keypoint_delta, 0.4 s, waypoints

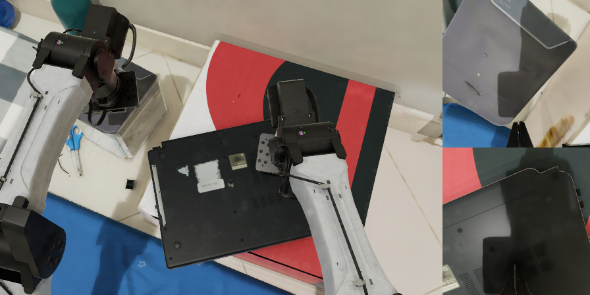R 117 706 250, 5 96 27, 99 0 -16, 0. L -204 687 357, -7 97 22, 99 3 14, 3. Camera 905, 0 93 36, 100 0 0

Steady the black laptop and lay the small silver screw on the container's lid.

R500509499500501493500501493 L459510540518494519527496529
